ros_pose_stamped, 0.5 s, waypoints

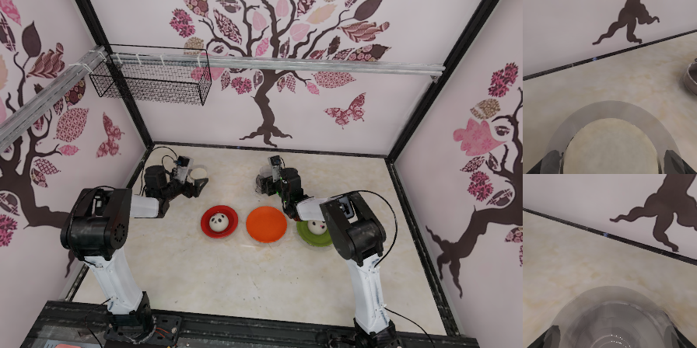R 530 -17 85, 83 46 -33, 48 -87 0, 80. L 487 256 99, 82 -47 -33, -49 -87 1, 78. Camera -83 -21 805, 65 4 -76, 7 -100 1
right_pose: {position: {x: 0.5299, y: -0.0173, z: 0.0854}, orientation: {x: -0.789, y: -0.204, z: -0.561, w: 0.145}}
right_gripper: {position: 0.0796}
left_pose: {position: {x: 0.4870, y: 0.2563, z: 0.0995}, orientation: {x: 0.788, y: -0.205, z: 0.559, w: 0.154}}
left_gripper: {position: 0.0784}

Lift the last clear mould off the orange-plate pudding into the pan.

right_pose: {position: {x: 0.5310, y: -0.0209, z: 0.0850}, orientation: {x: -0.789, y: -0.191, z: -0.567, w: 0.139}}
right_gripper: {position: 0.0685}
left_pose: {position: {x: 0.4868, y: 0.2583, z: 0.0975}, orientation: {x: 0.789, y: -0.204, z: 0.558, w: 0.154}}
left_gripper: {position: 0.0686}
